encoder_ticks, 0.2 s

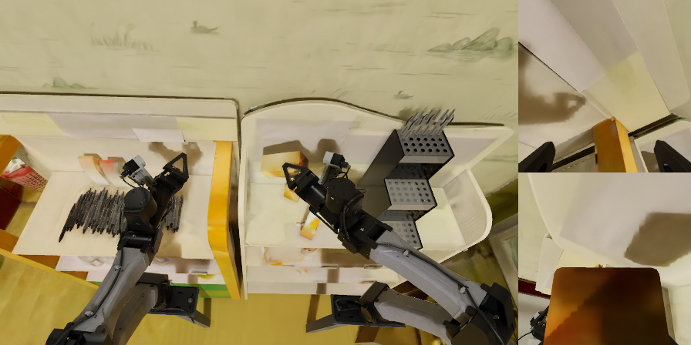R joints 44 63 47 6 9 61, 299 -54 297, 80 56 -20, 15 -51 -85, 60. L joints -3 46 22 23 8 -56, 325 276 265, 98 -18 -2, -9 -56 82, 91. Camera -106 34 910, 54 0 -84, 5 -100 2
2544,2769,2580,2118,2146,2742,60,2018,2567,2299,2313,2139,1415,91

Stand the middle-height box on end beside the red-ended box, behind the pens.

2636,2856,2665,2294,2185,2904,20,1832,2483,2392,2144,1956,1254,92
